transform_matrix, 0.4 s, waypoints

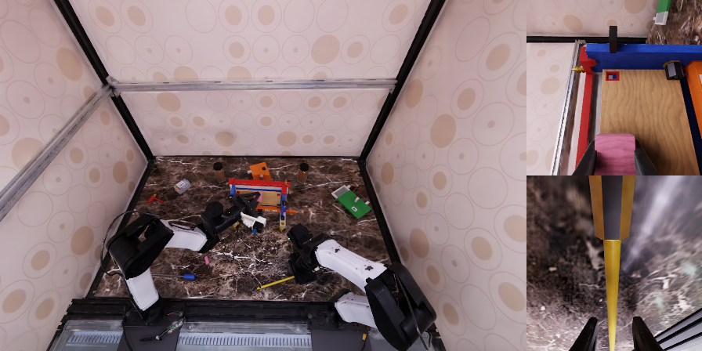R 126 -173 22, -8 22 -97, -95 -30 1, 31. L 358 -31 182, 66 -75 0, 0 -1 -100, 30. Camera -121 -72 885, 64 2 -77, 2 -100 -1
right matrix: 0.289 -0.954 -0.082 0.126 -0.927 -0.300 0.224 -0.173 -0.238 0.011 -0.971 0.022; gripper: 0.031
left matrix: -0.750 0.001 0.661 0.358 -0.661 -0.006 -0.750 -0.031 0.003 -1.000 0.005 0.182; gripper: 0.030

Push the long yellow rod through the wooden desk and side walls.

right matrix: 0.280 -0.957 -0.068 0.128 -0.926 -0.289 0.243 -0.171 -0.252 -0.005 -0.968 0.018; gripper: 0.030
left matrix: -0.751 0.001 0.660 0.358 -0.660 -0.004 -0.751 -0.031 0.002 -1.000 0.004 0.182; gripper: 0.000
